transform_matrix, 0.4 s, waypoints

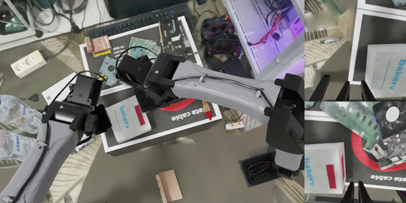R 271 -8 297, 6 4 -100, 8 -100 -4, 8. L 253 170 287, 10 -6 -99, 13 -99 7, 19. Camera 81 56 1038, 25 -7 -97, -28 -96 0
right matrix: 0.995 0.075 0.063 0.271 0.073 -0.996 0.045 -0.008 0.067 -0.040 -0.997 0.297; gripper: 0.008
left matrix: 0.986 0.128 0.102 0.253 0.134 -0.989 -0.059 0.170 0.094 0.072 -0.993 0.287; gripper: 0.019

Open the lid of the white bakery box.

right matrix: 0.997 0.067 0.033 0.269 0.065 -0.997 0.036 -0.001 0.036 -0.034 -0.999 0.288
left matrix: 0.986 0.128 0.103 0.253 0.134 -0.989 -0.060 0.170 0.094 0.073 -0.993 0.287
